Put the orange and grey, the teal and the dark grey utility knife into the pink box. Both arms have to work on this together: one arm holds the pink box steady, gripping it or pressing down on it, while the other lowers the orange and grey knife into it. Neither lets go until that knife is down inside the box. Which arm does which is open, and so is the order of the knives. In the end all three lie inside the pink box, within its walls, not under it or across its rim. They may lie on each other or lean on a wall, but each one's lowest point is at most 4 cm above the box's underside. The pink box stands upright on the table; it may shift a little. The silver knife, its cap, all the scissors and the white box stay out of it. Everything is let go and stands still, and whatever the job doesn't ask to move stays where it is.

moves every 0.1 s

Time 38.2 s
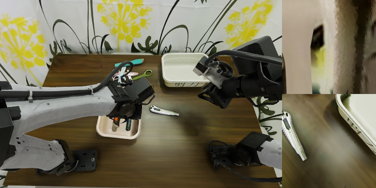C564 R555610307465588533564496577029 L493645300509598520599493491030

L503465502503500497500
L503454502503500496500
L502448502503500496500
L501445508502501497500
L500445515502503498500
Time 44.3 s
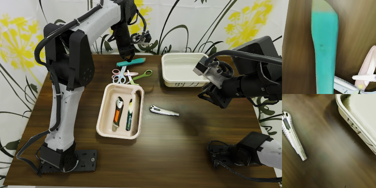C564 R555610307465588533564496577029 L488635367512599503527500404053

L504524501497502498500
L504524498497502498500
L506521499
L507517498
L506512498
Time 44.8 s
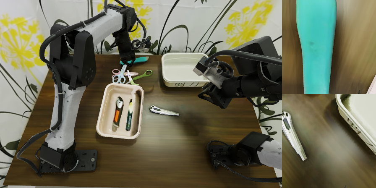C564 R555610307465588533564496577029 L488644367513599501526498403053

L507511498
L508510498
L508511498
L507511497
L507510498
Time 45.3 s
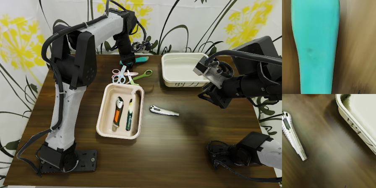C564 R555610307465588533564496577029 L489647367513599501526498403053

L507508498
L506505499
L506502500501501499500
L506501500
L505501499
